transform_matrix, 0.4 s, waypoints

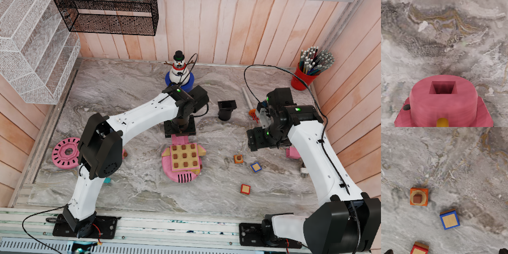R 266 -267 154, 20 5 -98, 20 -98 0, 81. L 325 15 82, 12 5 -99, 17 -98 -3, 60. Camera -91 -30 853, 50 1 -86, 4 -100 2
right matrix: 0.958 0.202 0.202 0.266 0.196 -0.979 0.046 -0.267 0.208 -0.005 -0.978 0.154; gripper: 0.081
left matrix: 0.978 0.173 0.116 0.325 0.169 -0.985 0.046 0.015 0.122 -0.026 -0.992 0.082; gripper: 0.060

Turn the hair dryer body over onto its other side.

right matrix: 0.960 0.198 0.200 0.266 0.193 -0.980 0.044 -0.267 0.205 -0.004 -0.979 0.155; gripper: 0.082
left matrix: 0.975 0.175 0.135 0.329 0.173 -0.985 0.027 0.011 0.137 -0.003 -0.991 0.072; gripper: 0.046
